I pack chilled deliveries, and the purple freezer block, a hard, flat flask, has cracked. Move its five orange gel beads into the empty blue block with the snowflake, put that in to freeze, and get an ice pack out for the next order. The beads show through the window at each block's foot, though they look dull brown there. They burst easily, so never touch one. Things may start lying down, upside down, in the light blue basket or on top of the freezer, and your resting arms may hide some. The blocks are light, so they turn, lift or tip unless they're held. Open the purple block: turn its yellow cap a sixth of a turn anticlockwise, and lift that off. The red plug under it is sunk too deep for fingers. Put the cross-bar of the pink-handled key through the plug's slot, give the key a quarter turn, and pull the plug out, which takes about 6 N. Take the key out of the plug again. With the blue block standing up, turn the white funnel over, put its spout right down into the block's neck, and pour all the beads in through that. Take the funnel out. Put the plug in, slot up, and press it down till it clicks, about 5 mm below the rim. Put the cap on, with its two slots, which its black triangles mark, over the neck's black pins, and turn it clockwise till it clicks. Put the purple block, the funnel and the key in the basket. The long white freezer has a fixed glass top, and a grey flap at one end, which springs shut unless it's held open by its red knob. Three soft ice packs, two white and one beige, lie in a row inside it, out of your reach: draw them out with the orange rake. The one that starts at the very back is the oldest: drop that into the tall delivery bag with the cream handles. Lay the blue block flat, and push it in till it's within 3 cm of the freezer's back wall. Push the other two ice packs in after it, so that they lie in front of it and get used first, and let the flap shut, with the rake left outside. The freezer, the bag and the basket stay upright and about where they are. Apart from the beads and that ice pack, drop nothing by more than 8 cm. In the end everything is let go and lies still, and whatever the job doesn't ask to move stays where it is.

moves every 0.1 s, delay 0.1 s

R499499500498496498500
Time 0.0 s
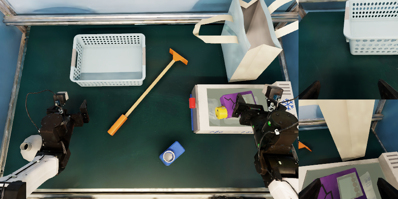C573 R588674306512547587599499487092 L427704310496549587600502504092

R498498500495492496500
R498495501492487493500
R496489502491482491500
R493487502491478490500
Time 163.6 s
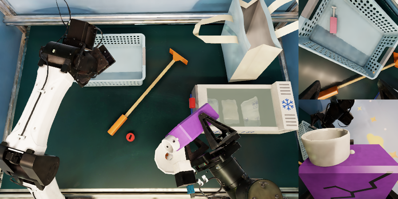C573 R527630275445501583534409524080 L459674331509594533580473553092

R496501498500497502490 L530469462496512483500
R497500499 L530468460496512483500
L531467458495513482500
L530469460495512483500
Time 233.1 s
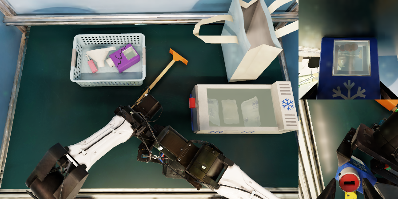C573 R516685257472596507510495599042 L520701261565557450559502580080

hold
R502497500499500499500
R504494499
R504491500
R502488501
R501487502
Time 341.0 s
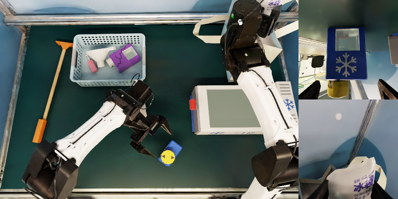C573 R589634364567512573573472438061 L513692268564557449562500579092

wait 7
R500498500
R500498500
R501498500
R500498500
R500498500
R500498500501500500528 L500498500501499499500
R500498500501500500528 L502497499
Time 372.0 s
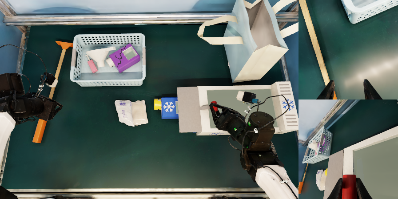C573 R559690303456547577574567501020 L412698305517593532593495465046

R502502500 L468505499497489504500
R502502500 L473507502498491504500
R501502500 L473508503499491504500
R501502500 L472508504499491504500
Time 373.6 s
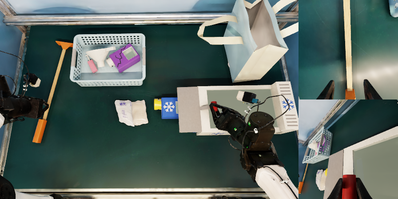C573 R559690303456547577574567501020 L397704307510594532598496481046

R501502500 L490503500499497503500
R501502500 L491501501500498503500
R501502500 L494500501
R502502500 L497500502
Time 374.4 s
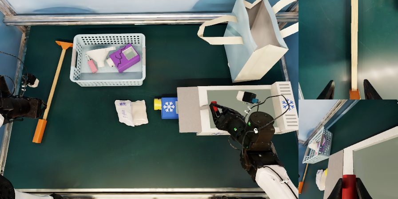C573 R559690303456547577574567501020 L395705306506595531599499483046

R502502500 L508509501
R502502500 L516518502500501499500
R502502500 L516530505
R502502500 L516541505
R501502500 L511537505
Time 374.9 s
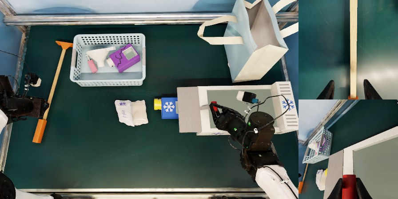C573 R559690303456547577574567501020 L396709309506594533599499484046

R501502500 L507527503
R502502500 L505513502
R502502500 L505507500
R501502500 L504505497500500500500
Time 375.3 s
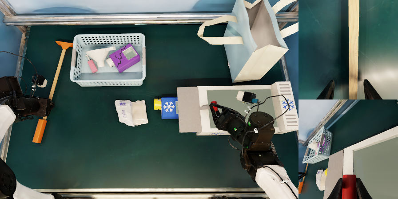C573 R559690303456547577574567501020 L397716311506594532599499484046

R501502500 L502504496
R502502500 L503505494
R502502500 L504505494
R501502500 L505505494498500499460
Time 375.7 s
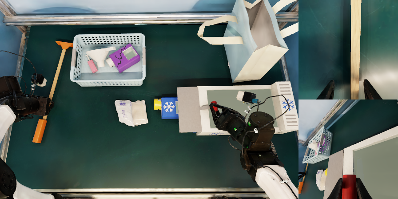C573 R559690303456547577574567501020 L396715311506594534599499484046

R502502500 L505505494498500499460
R502502500 L505505494498500499474
R502502500 L505505494499501499489
R501502500 L505505494499501499489
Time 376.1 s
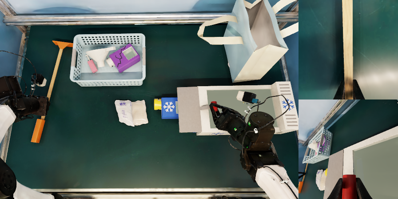C573 R559690303456547577574567501020 L397715311506594533599499485012

R501502500 L504505494499501499489
R502502500 L501492495
R502502500 L499480495499503499490
R502502500 L498463497501504498490
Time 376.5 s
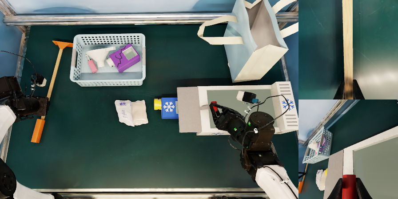C573 R559690303456547577574567501020 L397715311506594534599499485012

R501502500 L497446500504504497490
R501502500 L498432505510504495490
R501502500 L500423510515504495490
R502502500 L507420512518507494490
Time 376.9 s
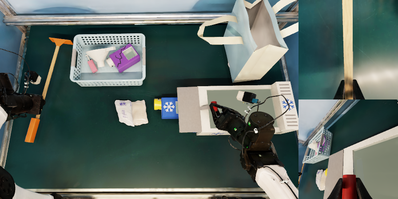C573 R559690303456547577574567501020 L395706311509593535599497484012

R501502500 L514421512519509493490
R502502500 L524426509517515492490
R502502500 L531430506516520492490
R502502500 L537444502512525492490
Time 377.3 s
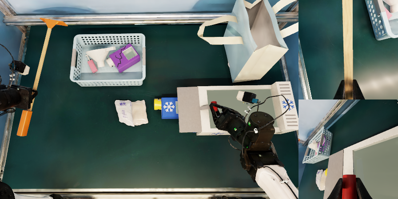C573 R559690303456547577574567501020 L397688315517587547597494476012

R502502500 L542456498509528492490
R501502500 L543465494506530493490
R502502500 L542470492505531493490
R502502500 L542476493504531493490
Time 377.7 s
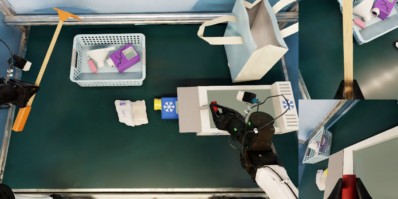C573 R559690303456547577574567501020 L405677315532582547589492455012

R502502500 L541482493504531493490
R502502500 L540486498505531493490
R502502500 L540487504507530493490
R501502500 L533495511511529495490
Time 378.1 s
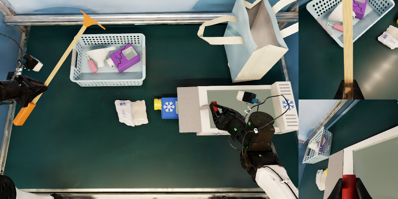C573 R559690303456547577574567501020 L415675315546580538573490432012

R501502500 L527503515514527497490
R502502500 L522513500509525498490
R501502500 L519517486504524499490
R502502500 L517510483502519498490
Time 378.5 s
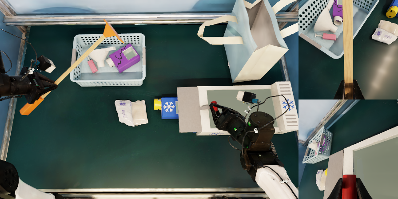C573 R559690303456547577574567501020 L420680318555578530554494416012

R502502500 L519513478500521499490
R501502500 L520517475498523501490
R501502500 L522525473498526504490
R502502500 L522531473497527506490
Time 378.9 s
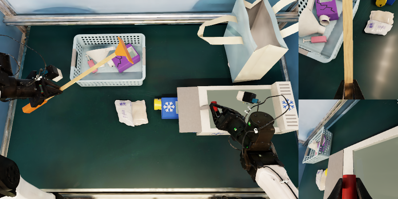C573 R559690303456547577574567501020 L424685314557579521538498407012

R502502500 L519535478498525508490
R502502500 L515533485499521509490
R502502500 L510530490500516509490
R501502500 L506520495501511507490
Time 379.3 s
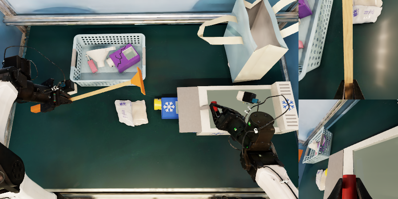C573 R559690303456547577574567501020 L429696308553584506516497401012

R501502500 L504516497501509506490
R502502500 L503514497500507506490
R502502500 L504514496499506506490
R502502500 L505513495498506505490
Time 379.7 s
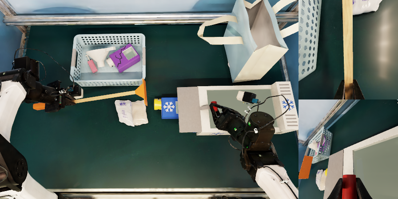C573 R559690303456547577574567501020 L430702309547588504508500400012

R501502500 L505511495498505504490
R501502500 L504510495498505503490
R502502500 L504509494498504503490
R502502500 L502508494498503506490
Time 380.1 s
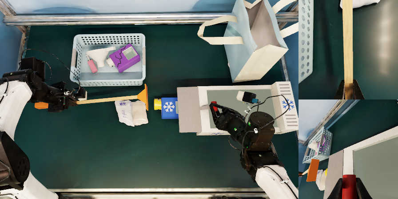C573 R559690303456547577574567501020 L431705309542591503505501400012

R501502500 L501506495498502508490
R501502500 L501503495498502506490
R502502500 L501500496498501504490
R502502500 L501498495
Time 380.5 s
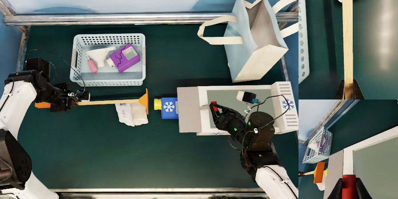C573 R559690303456547577574567501020 L431708309536593501502501400012

R501502500 L502497494
R501502500 L503497494
R502502500 L503497494
R502502500 L503497495
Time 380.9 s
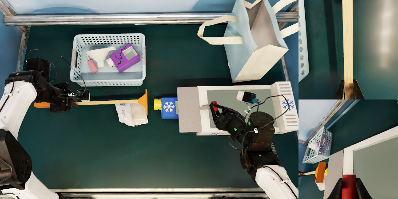C573 R559690303456547577574567501020 L430708309535594501502501400012

R501502500 L503497495
R501502500 L502497495
R502502500 L501497496
R502502500 L501497498
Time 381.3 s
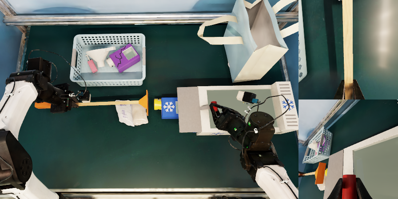C573 R559690303456547577574567501020 L431708308535594500502499400012

R501502500 L500497499
R501502500 L500497500
R502502500 L500497501
R502502500 L500497501
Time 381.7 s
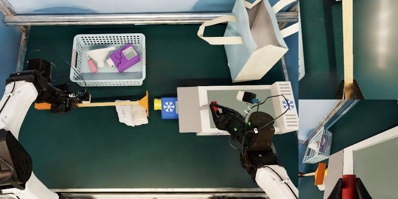C573 R559690303456547577574567501020 L431708307535594499502498400012

R501502500 L500498501
R501502500 L500498501
R502502500 L500498502
R502502500 L500498501
R501502500 L500498501
R501502500
R502502500
R502502500
R501502500
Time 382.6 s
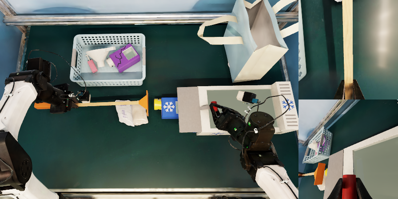C573 R559690303456547577574567501020 L431707307535594499502499400012

R501502500 L501499502501500501490
R502502500 L502498502502499502490
R502502500 L504497503502499504490
R502502500 L506498504502500507490
R501502500 L509499505502500508490
R502502500 L511501505501500508490
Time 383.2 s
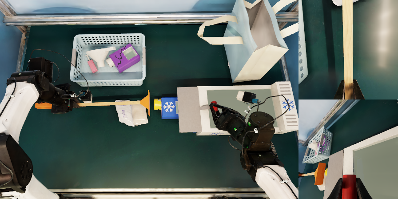C573 R559690303456547577574567501020 L433706307533594500502499400012

R502502500 L520501504501499507490
R502502500 L529501502501498505490
R502502500 L537500501502498504490
R501502500 L541500500502498503490
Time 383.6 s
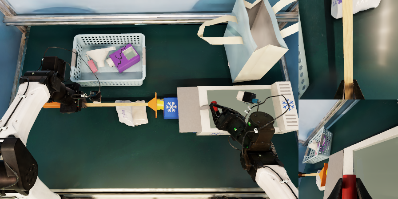C573 R559690303456547577574567501020 L441706307528596499501499400012

R501502500 L535500501502498502490
R502502500 L536500502502498501490
R502502500 L536500502502497501490
R501502500 L531499503502497501490
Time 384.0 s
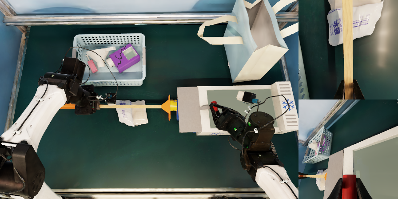C573 R559690303456547577574567501020 L454705305527596499500499400012

R502502500 L536499505503497501490
R502502500 L538499507503497500490
R502502500 L533500510503497500490
R501502500 L536499510504498500490
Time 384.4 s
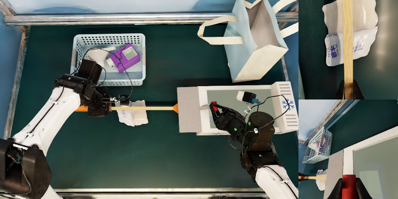C573 R559690303456547577574567501020 L465705303527596498500498400012

R501502500 L539500511504497500490
R502502500 L532502511503498500490
R502502500 L536504509502498500490
R501502500 L538506508
